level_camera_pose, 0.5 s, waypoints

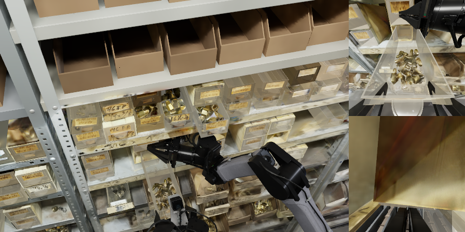R -74 878 661, -98 -10 15, -9 99 4, 4. L -11 971 488, -31 31 90, 95 5 31, 83. Camera 979, 0 74 67, 100 0 0
R481719415402490515491599504004 L497743372469531590595505531083

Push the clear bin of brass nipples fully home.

R482724413401495512495600500000 L496741373468529590594503533081
